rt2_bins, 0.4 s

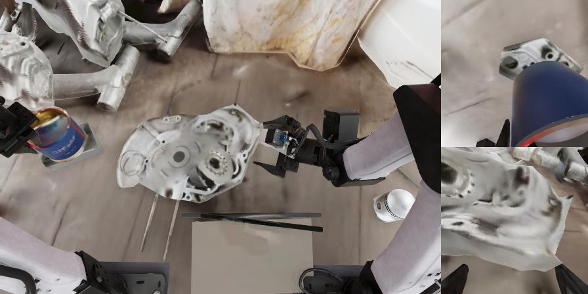R 323 -74 61, 36 80 -48, 93 -24 28, 92. L 282 431 125, -4 -5 -100, 82 -57 0, 10. Camera 62 27 684, 37 0 -93, 1 -100 0

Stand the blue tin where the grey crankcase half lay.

0 128 128 128 128 128 128 0 128 128 127 127 128 128 255
